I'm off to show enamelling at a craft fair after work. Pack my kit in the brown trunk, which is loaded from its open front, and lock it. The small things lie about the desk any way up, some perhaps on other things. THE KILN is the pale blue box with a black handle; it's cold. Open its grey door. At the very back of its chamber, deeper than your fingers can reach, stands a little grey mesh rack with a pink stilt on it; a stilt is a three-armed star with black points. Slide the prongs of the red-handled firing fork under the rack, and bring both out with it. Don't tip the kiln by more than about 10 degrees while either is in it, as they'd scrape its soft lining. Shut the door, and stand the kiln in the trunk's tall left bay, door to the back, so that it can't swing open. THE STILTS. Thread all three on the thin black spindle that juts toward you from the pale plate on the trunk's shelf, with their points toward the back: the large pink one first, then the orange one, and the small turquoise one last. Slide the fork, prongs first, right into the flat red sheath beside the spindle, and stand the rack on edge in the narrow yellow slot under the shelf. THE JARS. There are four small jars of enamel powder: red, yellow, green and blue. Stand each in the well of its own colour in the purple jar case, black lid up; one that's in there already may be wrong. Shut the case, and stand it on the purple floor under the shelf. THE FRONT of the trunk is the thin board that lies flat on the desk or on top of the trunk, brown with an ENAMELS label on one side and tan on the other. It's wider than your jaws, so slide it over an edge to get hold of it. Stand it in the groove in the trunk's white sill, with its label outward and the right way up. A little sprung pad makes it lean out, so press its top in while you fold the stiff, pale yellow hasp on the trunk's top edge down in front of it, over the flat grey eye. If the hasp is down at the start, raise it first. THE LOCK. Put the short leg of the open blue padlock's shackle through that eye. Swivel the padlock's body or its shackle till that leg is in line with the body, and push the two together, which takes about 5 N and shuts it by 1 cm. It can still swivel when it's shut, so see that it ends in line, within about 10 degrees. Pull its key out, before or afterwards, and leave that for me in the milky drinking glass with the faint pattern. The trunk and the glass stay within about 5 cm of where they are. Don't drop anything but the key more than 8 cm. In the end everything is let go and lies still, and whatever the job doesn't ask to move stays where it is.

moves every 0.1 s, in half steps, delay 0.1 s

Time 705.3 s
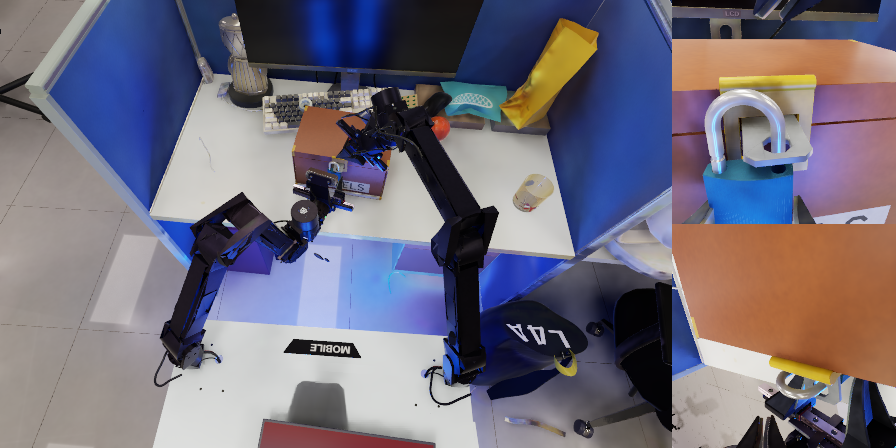C561 R504679400437573526568568473000 L503701402536502593593496464037

R500498498
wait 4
R496504500500500504500 L498502496496500504490
R492510502502500508500 L496502494496500508490
R486518505505500514500 L496498494496500506490
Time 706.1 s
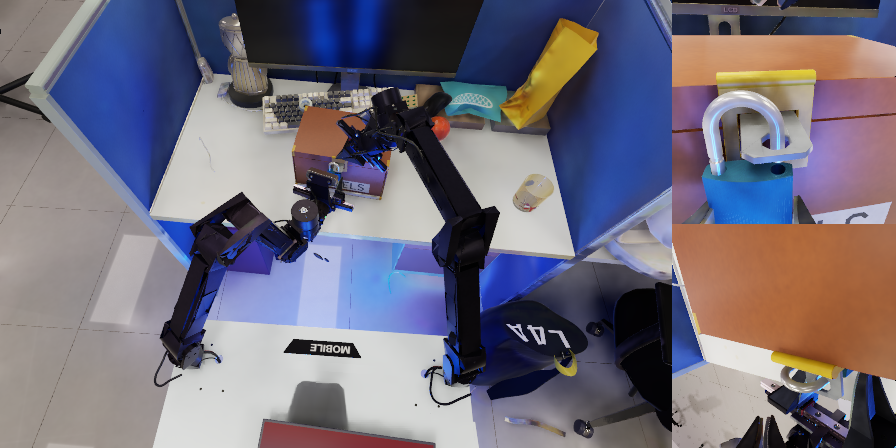C561 R503680399435572526566570473000 L503703402536506593593498464037

R484522509507500518500 L498490496
R487518511509500514500 L498486498
R491512511507502510500 L498486498
R494506508504502506500 L500484498
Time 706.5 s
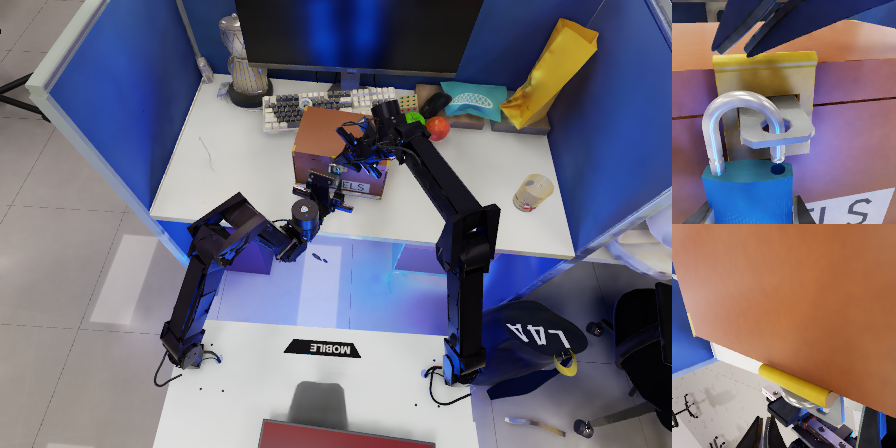C561 R501684400430566527561575475000 L502703401536507593593499464037

R496504504 L500486498
R498510502 L500486498
R500516502 L500484498
R500518504 L500484500
